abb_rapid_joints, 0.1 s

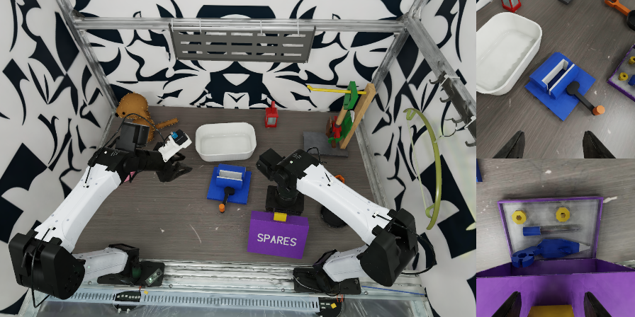R joints 43 79 70 -82 0 51, 163 -155 169, 0 -2 -100, -14 -99 2, 51. L joints -13 69 61 -44 33 33, 280 143 235, 39 -65 -66, -85 -52 1, 50. Camera -169 -36 925, 56 2 -82, 4 -100 0
T_ROB_R: MoveAbsJ [42.7,79.0,70.3,-81.7,0.5,50.5], vmax, fine, tool0;
T_ROB_R: g_MoveTo 50.9;
T_ROB_L: MoveAbsJ [-13.3,69.1,61.2,-43.8,32.7,32.8], vmax, fine, tool0;
T_ROB_L: g_MoveTo 50.3;

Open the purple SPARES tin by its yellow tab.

T_ROB_R: MoveAbsJ [39.8,82.8,73.0,-85.9,-6.5,45.7], vmax, fine, tool0;
T_ROB_R: g_MoveTo 51.8;
T_ROB_L: g_MoveTo 49.8;
